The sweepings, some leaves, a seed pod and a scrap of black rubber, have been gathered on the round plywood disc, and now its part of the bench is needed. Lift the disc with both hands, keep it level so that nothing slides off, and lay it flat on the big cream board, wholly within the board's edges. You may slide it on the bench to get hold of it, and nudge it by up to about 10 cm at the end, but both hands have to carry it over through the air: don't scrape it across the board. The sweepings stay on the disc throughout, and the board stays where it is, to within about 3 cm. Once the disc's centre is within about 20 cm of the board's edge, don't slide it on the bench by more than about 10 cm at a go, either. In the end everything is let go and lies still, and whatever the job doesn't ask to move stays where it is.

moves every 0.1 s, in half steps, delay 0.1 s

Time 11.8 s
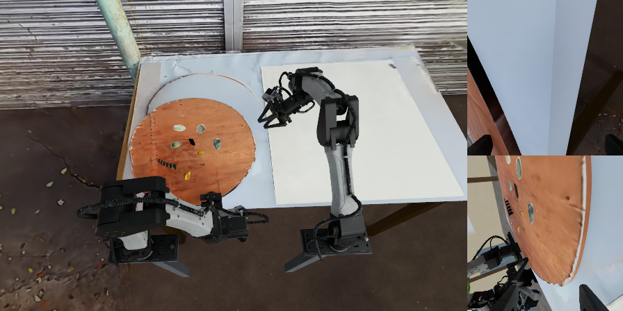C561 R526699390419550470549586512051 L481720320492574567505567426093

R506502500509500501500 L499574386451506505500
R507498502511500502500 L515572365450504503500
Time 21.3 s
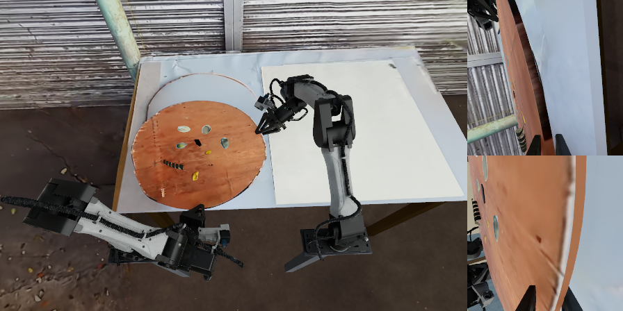C561 R522705384424555465548584527021 L476697312525547585486588455013

R486400509537490514490 L492500513514508527490
R484400510537490514490 L492500513514508527490
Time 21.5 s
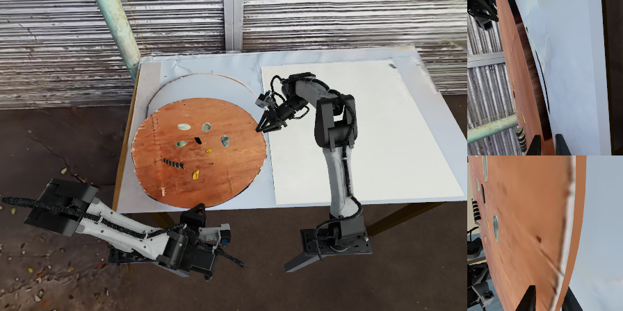C561 R523704385424556466548583528021 L476697312525545586486589457013

R483398511537490514490 L490500514515508529490
R481396511537490514490 L490500512515508529490
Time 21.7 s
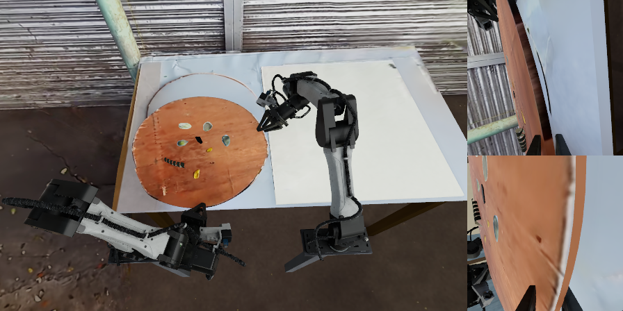C561 R524703385424556467548583529021 L477696312525544586486590458013

R481396511537490514490 L490500512515508529490
R480396509537490514490 L490502512513508529490
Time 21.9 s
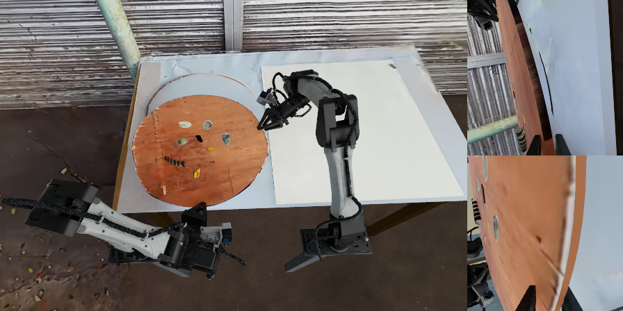C561 R524701386424556468548582530021 L477696313525543587486590459013

R482398509537490514490 L490502512513508529490
R479404507535490515490 L487504511511508530490
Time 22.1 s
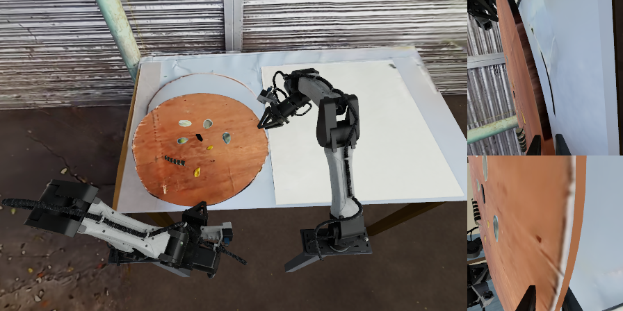C561 R524700386424557469548582531021 L477696313525542587486591460013

R478408504535488515490 L486506509511508530490
R475412502533488514490 L486508507508508529490
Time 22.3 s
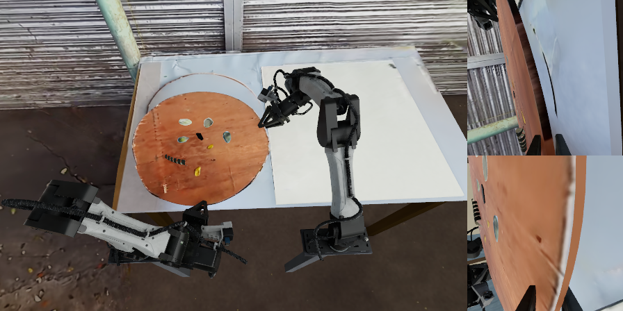C561 R524699387424557469548582532021 L478695314525542588486591461013

R475414502533488514490 L483508506508508529490
R475414502533488514490 L483508506508508529490
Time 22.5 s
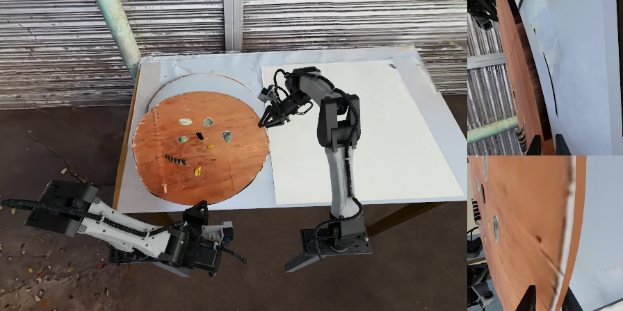C561 R525699387424557469548582532021 L478695314525541588486591461013

R475418501533490514490 L483508506508508529490
R475418501533490514490 L483510506509508531490
